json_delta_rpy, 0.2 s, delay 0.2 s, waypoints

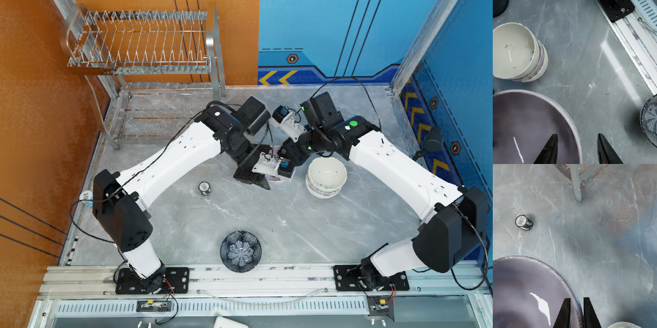R 304 -63 197, 32 51 -79, 76 -64 -11, 11. L 210 -21 204, -15 -52 -84, -88 45 -13, 35. Camera -134 35 862, 51 0 -86, -1 -100 -1

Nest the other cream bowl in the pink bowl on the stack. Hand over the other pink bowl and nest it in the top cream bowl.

{"right": {"position": {"x": 0.2, "y": -1.0, "z": 11.6}, "rotation": {"roll": 1.6, "pitch": -1.1, "yaw": -0.3}, "grip": 0.00}, "left": {"position": {"x": 0.1, "y": 10.0, "z": 30.0}, "rotation": {"roll": 0.9, "pitch": -0.5, "yaw": 1.4}, "grip": 0.38}}
